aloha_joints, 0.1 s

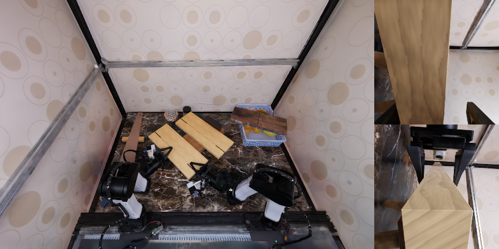R joints 59 104 24 80 8 -93, 236 48 140, 63 78 -1, -3 4 100, 19. L joints -6 97 11 86 42 -90, 314 166 141, 68 -73 -1, 1 0 100, 69. Camera -121 74 891, 65 0 -76, -1 -100 -1
[-0.100, 1.692, 0.184, 1.499, 0.740, -1.572, 0.72, 1.026, 1.816, 0.414, 1.400, 0.137, -1.618, 0.20]

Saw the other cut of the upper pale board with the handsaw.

[-0.100, 1.691, 0.188, 1.472, 0.740, -1.562, 0.73, 1.024, 1.822, 0.410, 1.406, 0.135, -1.586, 0.00]
